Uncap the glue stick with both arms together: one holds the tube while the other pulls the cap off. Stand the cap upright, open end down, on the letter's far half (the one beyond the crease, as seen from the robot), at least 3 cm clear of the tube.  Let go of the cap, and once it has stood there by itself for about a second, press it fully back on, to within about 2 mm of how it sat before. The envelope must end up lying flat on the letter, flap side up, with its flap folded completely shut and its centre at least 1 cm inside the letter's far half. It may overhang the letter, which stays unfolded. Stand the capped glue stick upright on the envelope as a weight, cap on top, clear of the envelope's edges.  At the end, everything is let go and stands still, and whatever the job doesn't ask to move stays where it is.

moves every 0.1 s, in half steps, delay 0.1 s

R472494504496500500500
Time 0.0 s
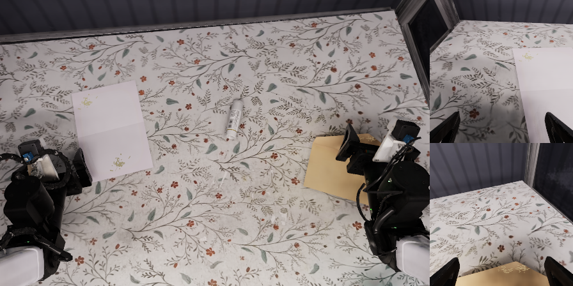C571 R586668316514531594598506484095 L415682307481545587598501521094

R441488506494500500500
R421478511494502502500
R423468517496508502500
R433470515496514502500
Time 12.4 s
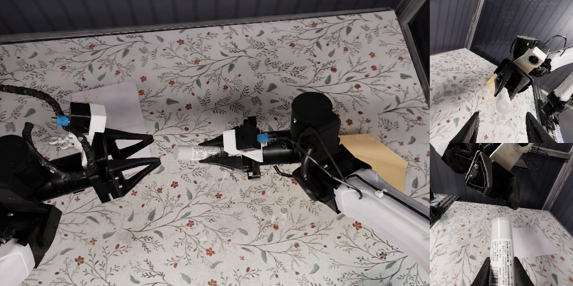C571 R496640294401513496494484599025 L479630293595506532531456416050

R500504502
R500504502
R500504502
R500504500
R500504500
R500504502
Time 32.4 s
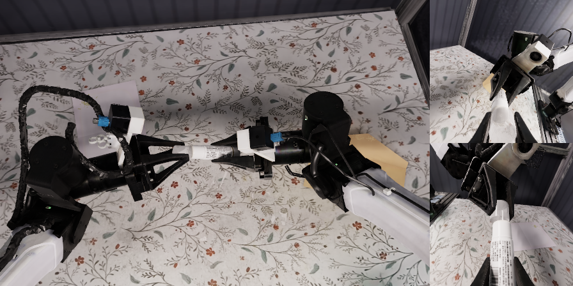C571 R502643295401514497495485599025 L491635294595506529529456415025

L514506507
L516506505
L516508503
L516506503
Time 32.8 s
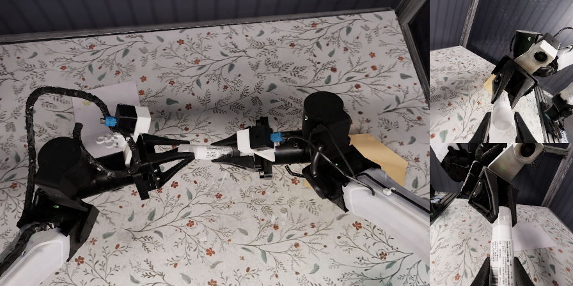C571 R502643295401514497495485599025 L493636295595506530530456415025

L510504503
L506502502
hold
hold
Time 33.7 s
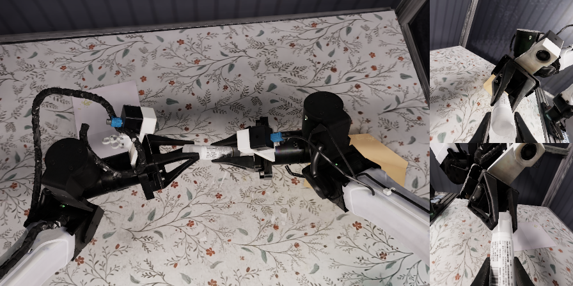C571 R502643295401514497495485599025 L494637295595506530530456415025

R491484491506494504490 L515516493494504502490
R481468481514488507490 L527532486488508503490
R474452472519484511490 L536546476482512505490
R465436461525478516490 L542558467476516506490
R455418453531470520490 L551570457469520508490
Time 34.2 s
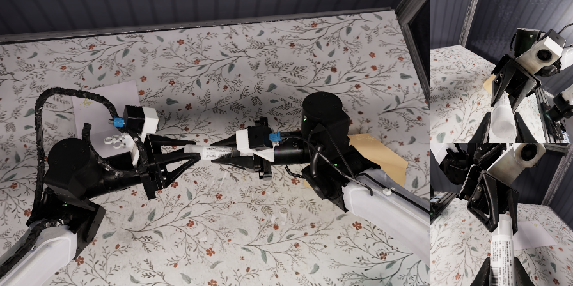C571 R502644295401515498496486599025 L495638295595506530529456415025

R448402442537466523490 L560582448463524510490
R450404444537466523490 L554580450465522512490
R450402444538466525490 L552576447465522512490
R461420455531472520490 L539556459473518510490
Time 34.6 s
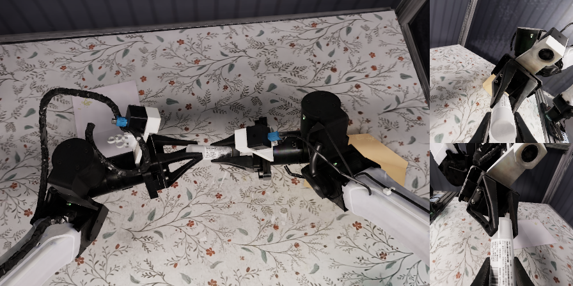C571 R501644296401516498496487599025 L496639295595505530529455416025

R470434464525478518490 L530542466479514509490
R476446470521482515490 L524532474485510507490
R476446470521482515490 L524532474485510507490
R482456477517484513490 L517522479489508507490
R485464481515488511490 L513516483492506505490
R489468483513490511490 L511510485494504506490
R491474487511490509490 L509506489496502504490
R495478490509492509490 L505502490
R497484492508494507490 L502498494500500504490
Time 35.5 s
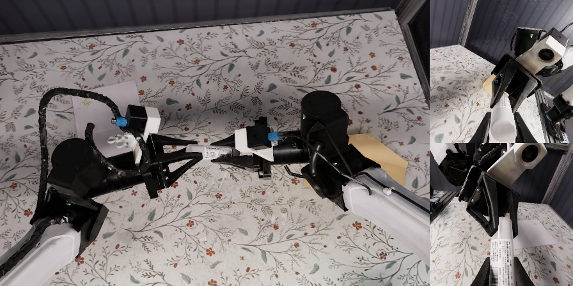C571 R501644296401516498496486599025 L496639295595505530529455416025

R498488494506496506490 L500494496
R502492498504498504490 L498490498502498502490
R502494498 L498490498
R502494496 L498492498
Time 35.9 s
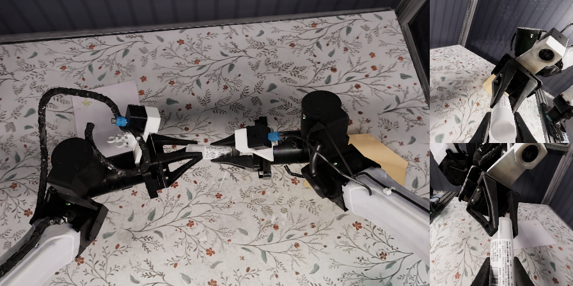C571 R501644296401515498496486599025 L496639295595506530529455416025

R502494496 L498492498
R502494496 L498492498
R502494498 L498492498
R502494496 L498492498
R502496496 L498492498
R500498496 L498496498
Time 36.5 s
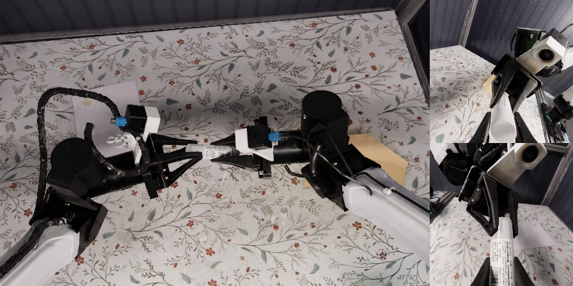C571 R501643296401515497495485599025 L496638295595506530530456415025

hold
hold
hold
hold
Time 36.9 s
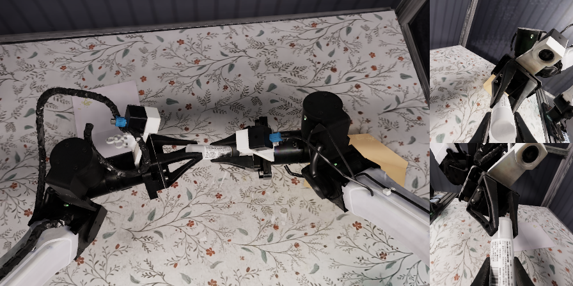C571 R501643295401514497495484599025 L496638295595506531530456415025

hold
R500502498498498500531
R500502498498498500531
R500504500498500500522
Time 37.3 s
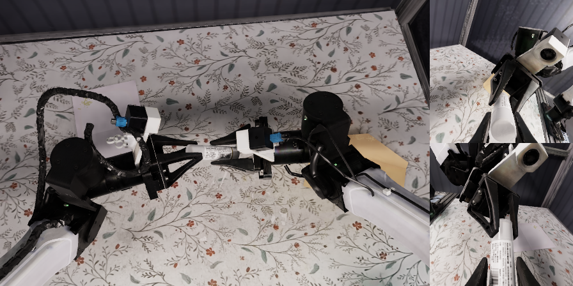C571 R501642295401513496494484598043 L496638295595507530530455416025

R502508502 L500492502
R502510502494502498500 L500492502
R502510502494502496500 L500492500
R508508501494502496500 L476480498
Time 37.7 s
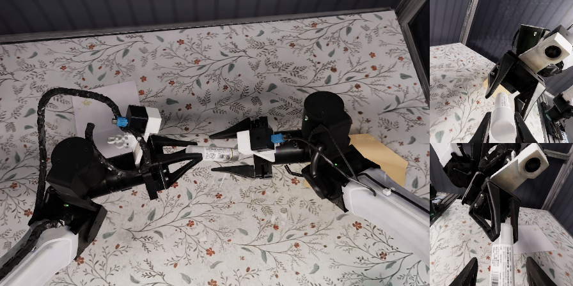C571 R501642295401512496494483598054 L496639295595508530530454416025

R514506501 L450470495
R538510507496506496500 L431462487
R561514510497510492500 L423462481
R581522512497512490506 L436484470497502508490
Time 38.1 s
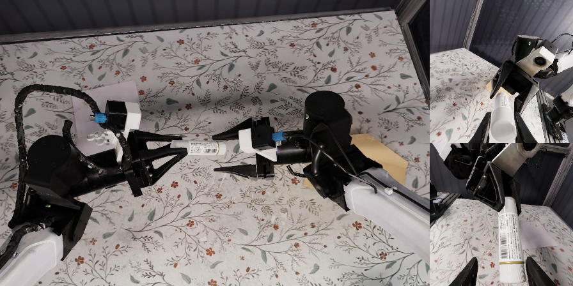C571 R504644296401514497495487599054 L488633296594505533532457416025

R588524508497512488506 L448506464493498516490
R588528502497510488500 L455520461489494521490
R586536498493510485505 L457530461486488523490
R586538496493510485505 L452538463484484525490
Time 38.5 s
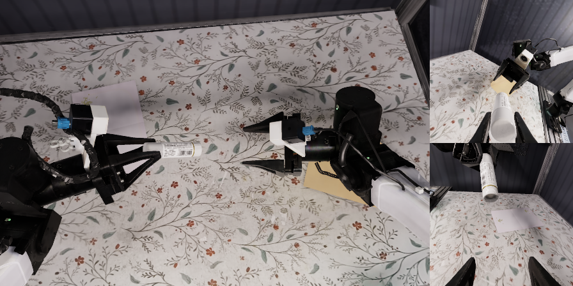C571 R518647300402520506504489599060 L478628292593509537537461416025

R585536494493508487500 L450544465484482527490
R584532496493508487500 L448548466482480529490
R582526498495508488500 L448550466482478531490
R580522499495508488500 L448546466482478531490
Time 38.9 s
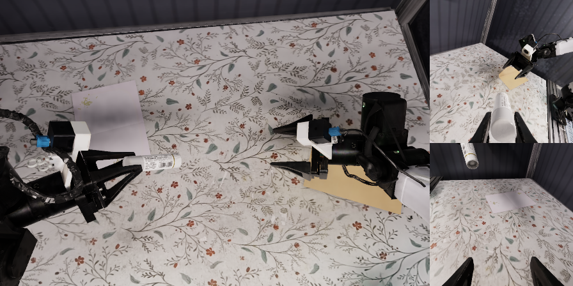C571 R532654302405528514512493599064 L471630287587520545549464421025

R580528501493508487508 L448540466484478529490
R582536502491508487508 L446534468486478529490
R582542502487508487500 L446528470488478529490
R584542500487510487500 L446524468488478529490
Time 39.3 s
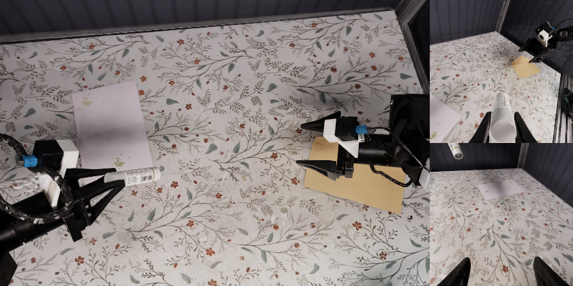C571 R546657304408533520519493598071 L463633282578534553563468429025

R582540500487510485500 L446522468488478529490
R582540500489510485500 L446522466488478529490
R582540500487510485507 L444522466488478529490
R582540500487510485507 L444524466488478529490
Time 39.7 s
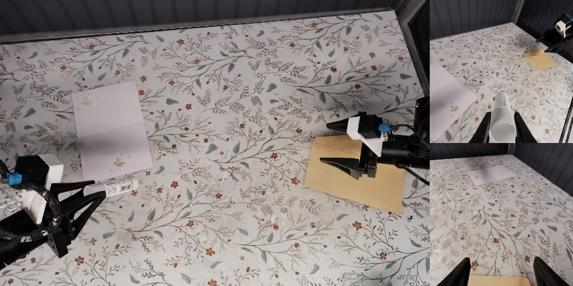C571 R560662307412540527527495596072 L455635277566545561574475438025

R582540500485510487505 L444524466486480529490
R582540500485510487505 L444522464486480527490
R582540500485510487500 L444520464488480527490
R576538497485510487500 L448520464488480527490
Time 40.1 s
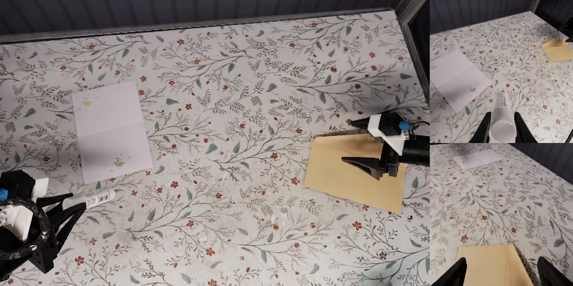C571 R574668310418547533535496594080 L447637273552554566584484447025

R553528494487506491500 L464516471491486521490
R543524491486504493500 L469514478491488517490
R537522490486502495500 L471512480491490515490
R539522493488504497500 L471510482491490513490
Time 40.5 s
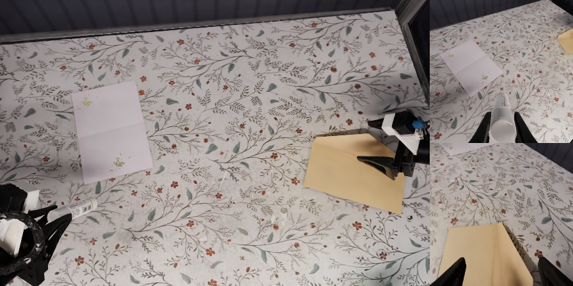C571 R582671311423552535539495592081 L442638269542560568588491454025

R535520492488504497500 L473506484493490512490
R525518490488502499500 L479506487493492510490
R519514489488502499500 L483506489493494510490
R517512489488502501500 L485504489493496508490
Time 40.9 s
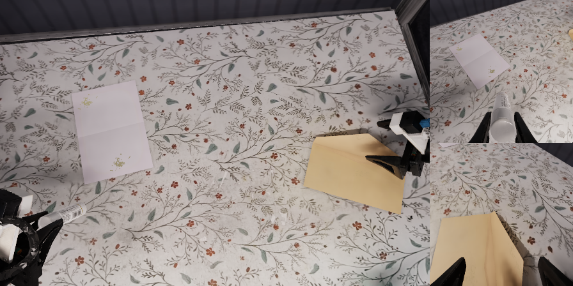C571 R588673312425555537542496591081 L438639267535564569591495459025

R517512489488502501500 L485502491495494508490
R519514489488502501500 L485502491495494508490
R517514489490502501500 L487502491496496506490
R511512487490500501500 L490502493496496504490
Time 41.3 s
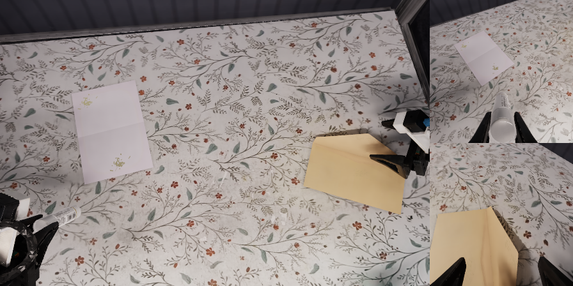C571 R592674313427557538543496590081 L436639265530565569592499461025

R505508486490500503500 L494500494
R501506488490498503500 L496500496
R499506488490498503500
R499506488490498503500
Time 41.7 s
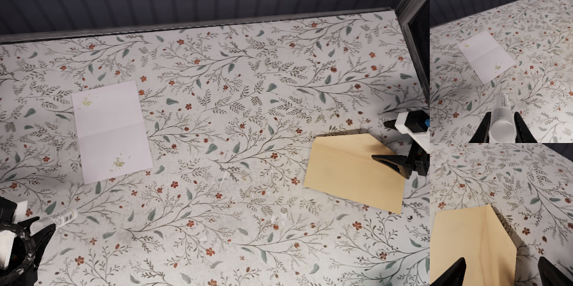C571 R593675313428558538544496590081 L435639265529565570593500462025

R499508486490498503500
R499506488492500503500
R499504490494500504500
R498500494
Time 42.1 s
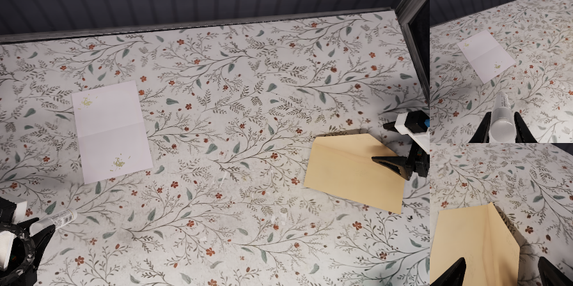C571 R593675312427558536543499590081 L435639264528566570593500462025

hold
hold
hold
hold
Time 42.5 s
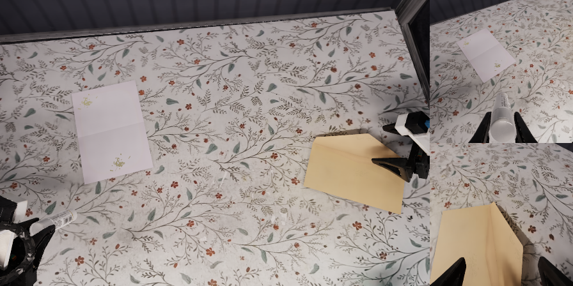C571 R592676311426558535543501590081 L435639264528567569593500462025

hold
R500526502
R498554502502502500500
R498568502
R494572498
R496550502
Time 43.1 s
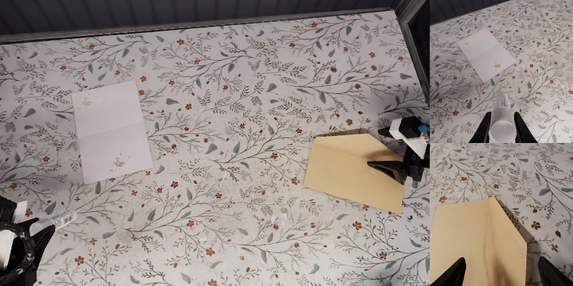C571 R592682310426558535543502590081 L435639264528567569593500462025

R498530504
R498516504504502500460
R496510502502502500460
R494508498500502502460
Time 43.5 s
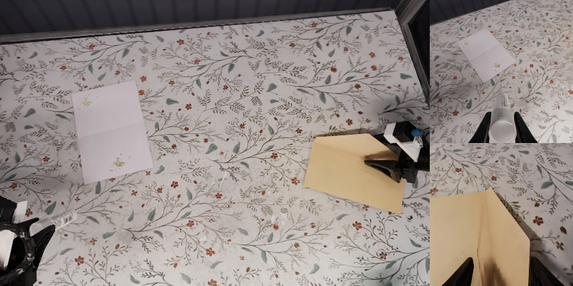C571 R593687311427558536543499590053 L435639264528567569593500462025

R492508495498502504460
R492508495498502504466
R494512496498502500484
R502524496499498488495
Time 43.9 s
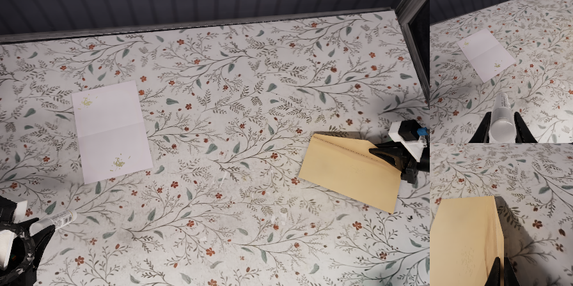C571 R592684311424554538546502589004 L435639264528567569593500462025

R500520494499498490500
R500520494497498490500
R500520494497498490500
R500518494497498490498
R500516494497498490498
R476476494497500490498
R452436493497500490498
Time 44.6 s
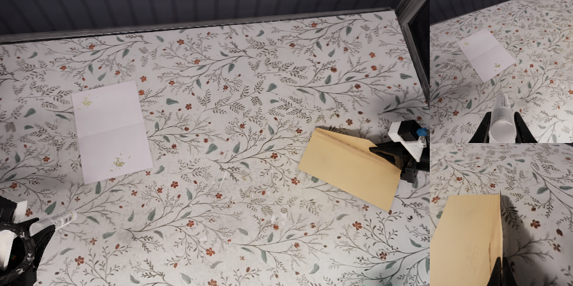C571 R592685311425554539546501589003 L435639264528567569593500462025

R430398493497500490498
R420366499
R418358500500506502498
R412366494496508506498
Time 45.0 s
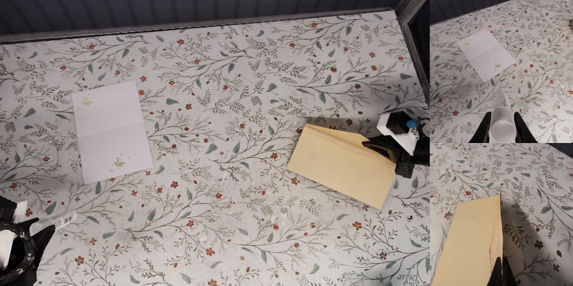C571 R583672311428559537544496590003 L435639264528567569593500462025

R398384493493508510498
R386396492493508510498
R390420496495510508498
R402440499497510508498
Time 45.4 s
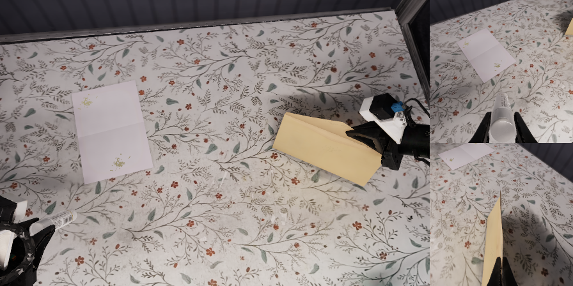C571 R566655310428559536544499590003 L435639264528567569593500462025

R413454506500512506498
R441464510502512506498
R439466512506510504498
R431466511510510505498
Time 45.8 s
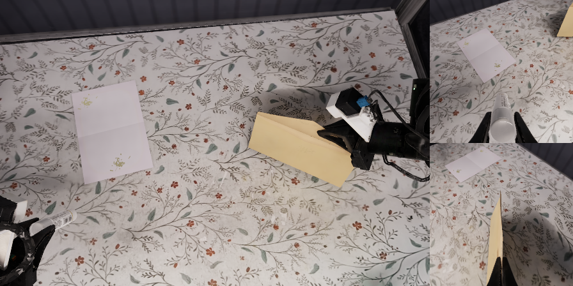C571 R552653309428560535546503589003 L435639264528567569593500462025

R415466510512508505498
R431464511512506505498
R435462518514508507498
R431462519516508507498
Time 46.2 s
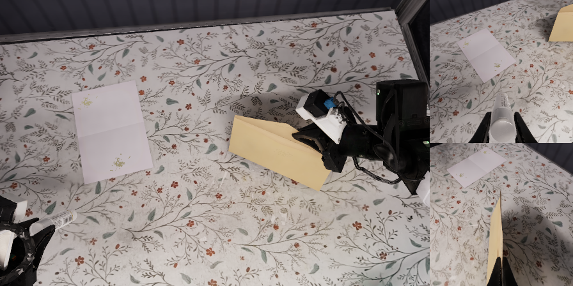C571 R541653308429562534546505588003 L435639264528567569593500462025

R415464516516506507498
R429464513514504507498
R433466517514506507498
R428470521512508507498
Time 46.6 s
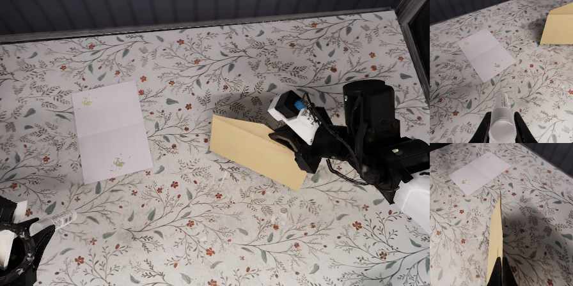C571 R530653308429562534546504589003 L435639264528567569593500462025

R412472522511508509498
R424468521513504509498
R426456527515508511498
R420452531517508511498
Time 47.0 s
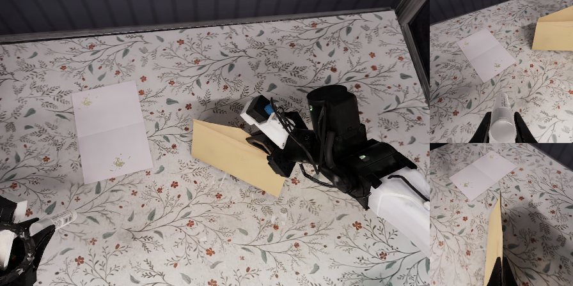C571 R519656307431564535548504588003 L435639264528567569593500462025

R402452527515506511498
R418452524515504513498
R422450527515506513498
R418450526515506513498
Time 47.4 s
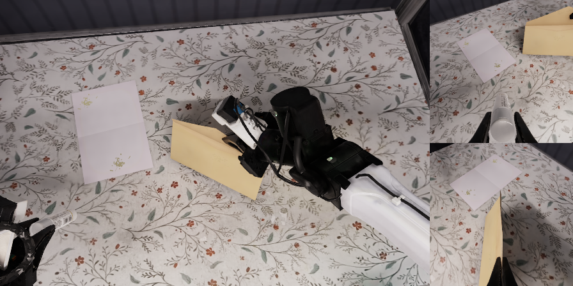C571 R507657307432564535549504587003 L435639264528567569593500462025

R402446529517506513498
R414446522515504515498
R418448520515506515498
R414446524515506515498
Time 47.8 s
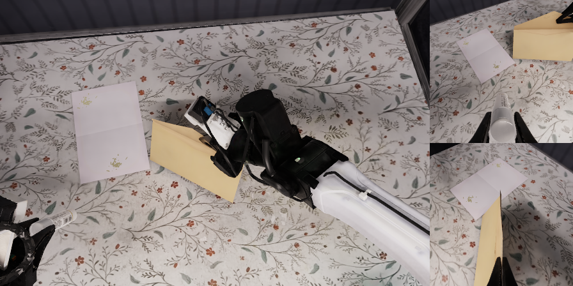C571 R496657307433565536549503587003 L435639264528567569593500462025

R398446525515506517498
R412446520515504517498
R415448516513504517498
R412444520513506517498
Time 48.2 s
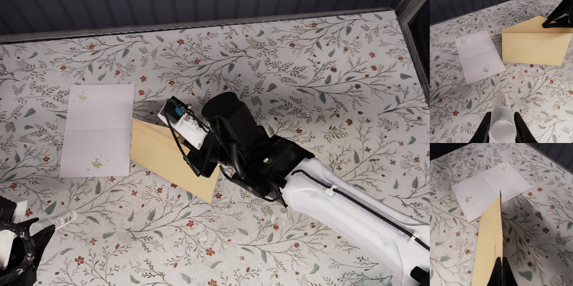C571 R485658308434565537550502586003 L435639264528567569593500462025

R394442521513504517498
R413448514511502515498
R417454510509502515498
R419456510507504513498
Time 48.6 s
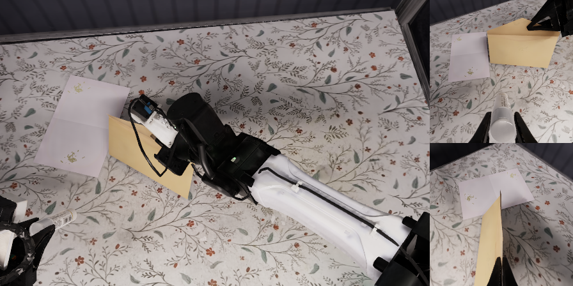C571 R472657309433563539550501586003 L435639264528567569593500462025

R403454513509506515498
R417454506509504515498
R418458502507504513498
R415456508507504513498
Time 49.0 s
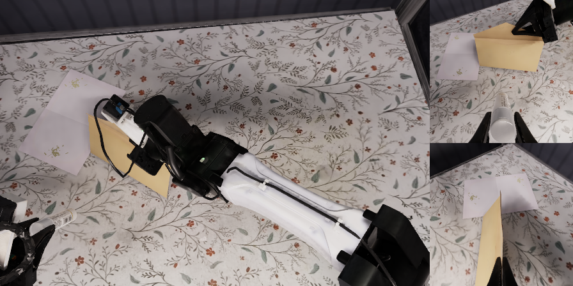C571 R461658309433563540551500586003 L435639264528567569593500462025

R405454512507504513498
R421458505507502513498
R434462501505504512498
R444462502505504512498
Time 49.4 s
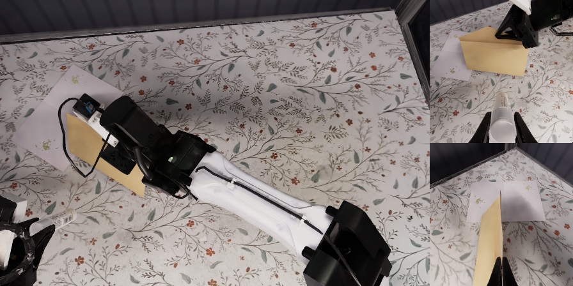C571 R450657310433562541552499586003 L435639264528567569593500462025

R441458506505504512498
R446458502505502512498
R452458501505502512498
R460460499505502512498
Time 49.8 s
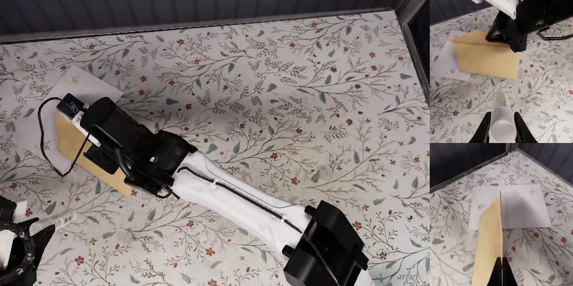C571 R443658310434563542553499585003 L435639264528567569593500462025

R464460502505502512498
R464458502505500512498
R462458499505500512498
R462458497505500512498
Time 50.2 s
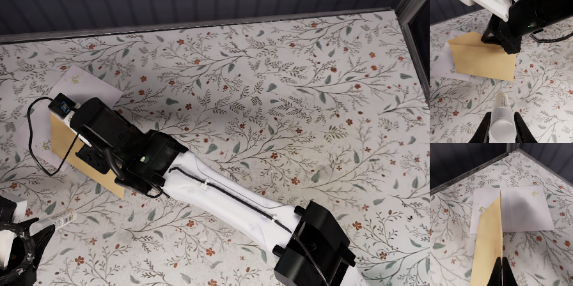C571 R440658311435563542553499585003 L435639264528567569593500462025

R468460496505500512498
R474460496505500514498
R480458499505500514498
R480458501505500514498
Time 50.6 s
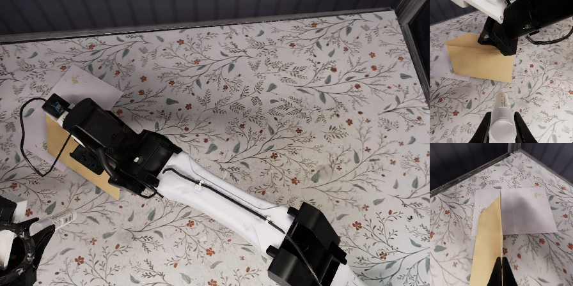C571 R438658310435563542553499585003 L435639264528567569593500462025

R480458501507500515498
R480458501507500515498
R480458501507500513498
R482460501507500513498
R488466505505500510498
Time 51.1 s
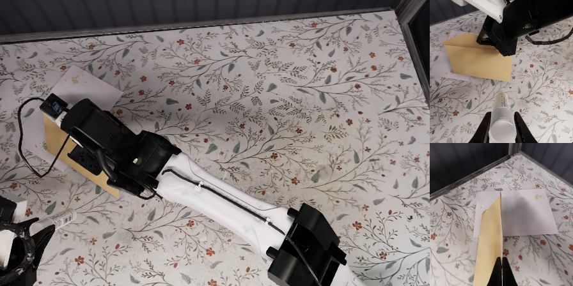C571 R436656310433561542553500585003 L435639264528567569593500462025

R496484506504500506498
R500494504
R502496504
R504498502
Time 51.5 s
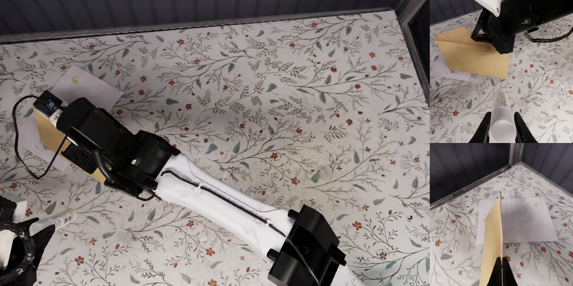C571 R435653310431558543553500585003 L435639264528567569593500462025

R504500502
R504502500
hold
hold
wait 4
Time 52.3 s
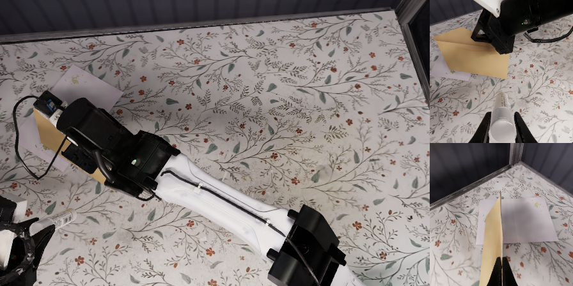C571 R435654310431558543553500585003 L435639264528566569593500462025

R502494500
R500492500
R500492500
R519472491 L491528507488498505490
R535450486 L483558515477496508490
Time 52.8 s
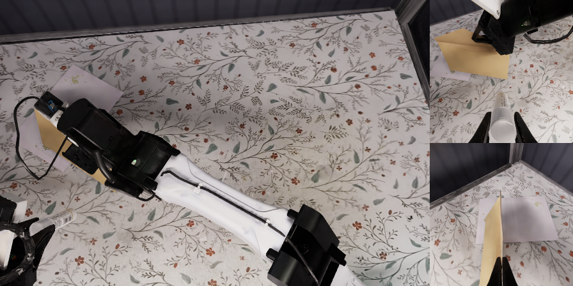C571 R435655310431559543553500585003 L435639264528567569593500462025

R541434483 L479570519471494510490
R555414484504500506498 L477586518467492512490
R571418487504500506498 L475594514465492514490
R577440491 L475594510465492514490
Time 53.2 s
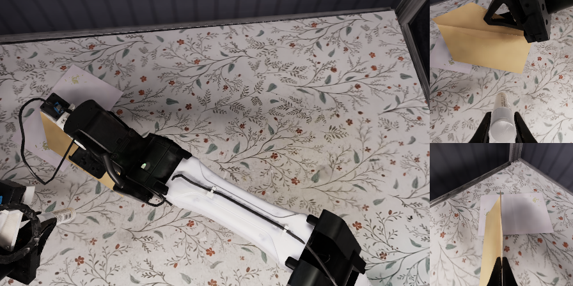C571 R441650306432560542553500585003 L432647268524576561594498465025

R578454501 L473594510465492514490
R580468503504498504498 L473594508465490516490
R584480500 L476594506465492516490
R584474498504498504498 L482582501471492512490
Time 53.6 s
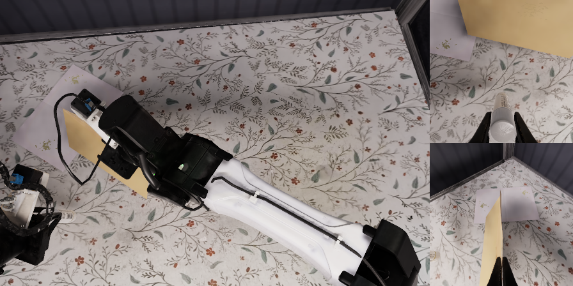C571 R456645305433561543555501584003 L428660272518586547595498468025

R582468498506496506498 L486570493479494509490
R578466497507496509498 L491558487485496507490
R580468497506496506498 L497554484490498505490
R580472497506496506498 L499554484490498503490
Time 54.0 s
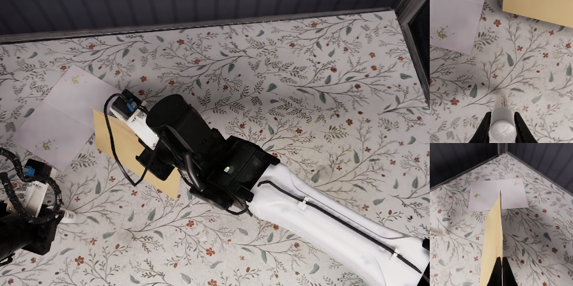C571 R470644305433561543555501583003 L426667274513590542596499471025

R578476497504494504498 L501556482488498501490
R580480496504494504498 L503544482490500501490
R581482494504494502498 L503536482490500501490
R577486491504494502498 L503528480490500501490
